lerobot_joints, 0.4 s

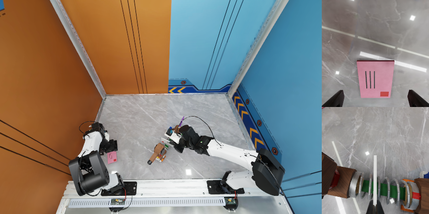R joints 48 79 46 -12 -11 -11, 229 -4 112, 32 63 -71, 89 -46 0, 4. L joints 23 81 49 -58 0 7, 201 394 51, 0 0 -100, 28 -96 0, 83. Camera -113 53 892, 63 0 -78, -1 -100 -2
{"right_j1.pos": 47.9, "right_j2.pos": 79.2, "right_j3.pos": 46.4, "right_j4.pos": -12.3, "right_j5.pos": -10.7, "right_j6.pos": -10.5, "right_grip.pos": 4, "left_j1.pos": 23.2, "left_j2.pos": 81.0, "left_j3.pos": 49.3, "left_j4.pos": -58.1, "left_j5.pos": 0.0, "left_j6.pos": 7.2, "left_grip.pos": 89}

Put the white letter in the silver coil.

{"right_j1.pos": 48.1, "right_j2.pos": 81.3, "right_j3.pos": 43.0, "right_j4.pos": -6.4, "right_j5.pos": -10.6, "right_j6.pos": -10.3, "right_grip.pos": 0, "left_j1.pos": 23.2, "left_j2.pos": 81.0, "left_j3.pos": 49.3, "left_j4.pos": -58.1, "left_j5.pos": 0.0, "left_j6.pos": 7.2, "left_grip.pos": 89}
